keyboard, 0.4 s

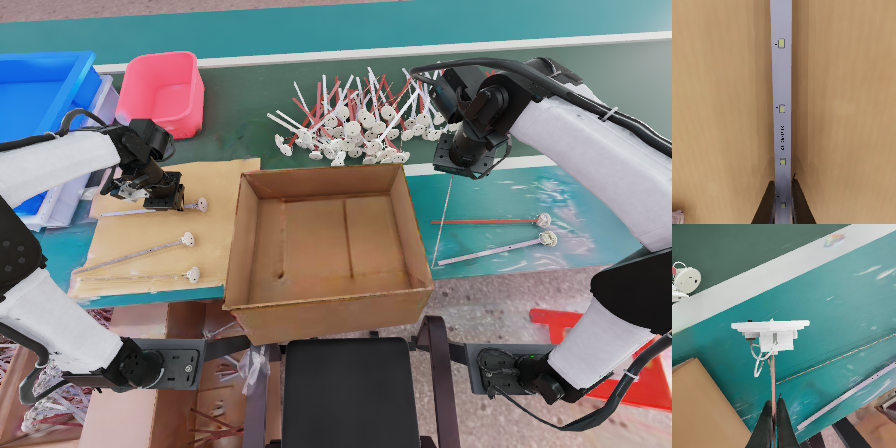R 257 452 310, 24 94 23, 93 -15 -34, 2. L -429 589 290, -13 99 -3, -7 2 100, 10. Camera 613, -1 93 37, 100 1 0

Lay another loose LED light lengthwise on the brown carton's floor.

R> a45 r2 s11 q11 l1 x2 L> d1 r8 w1 x10
